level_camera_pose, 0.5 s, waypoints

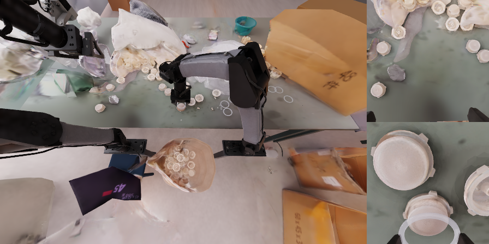R -16 518 340, 1 100 -1, 100 -1 -1, 55. L -350 244 372, 1 87 49, 100 0 -1, 92. Camera 565, -1 92 39, 100 1 0
R496629335501600499600499499055 L412561343501587549600500499092

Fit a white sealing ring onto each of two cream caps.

R496632335501600500600499497049
